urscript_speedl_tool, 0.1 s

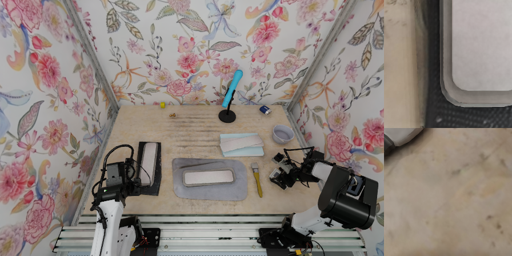R 416 842 393, -39 83 40, 73 1 69, 83. L -260 770 315, -1 87 50, 100 0 2, 39. Camera 863, 0 77 64, 100 1 0

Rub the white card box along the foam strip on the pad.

speedl(in_tool([0.000, 0.000, 0.000, 0.00, 0.00, 0.00]), a=5) # right
rq_move(30) # right
speedl(in_tool([0.000, 0.000, 0.000, 0.00, 0.00, 0.00]), a=5) # left
rq_move(147) # left
